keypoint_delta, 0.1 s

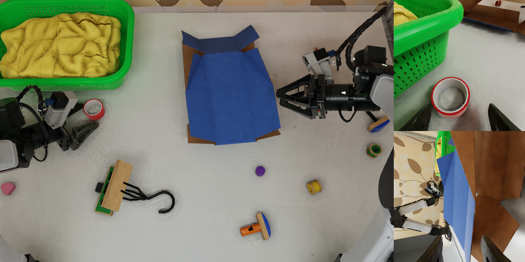R 187 705 384, -93 33 18, 35 93 8, 47. L -282 809 389, 72 39 58, 63 -3 -77, 70. Camera 834, -1 92 40, 100 1 0

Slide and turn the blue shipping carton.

R489516510500509484497500477 L510506509487503528480499509
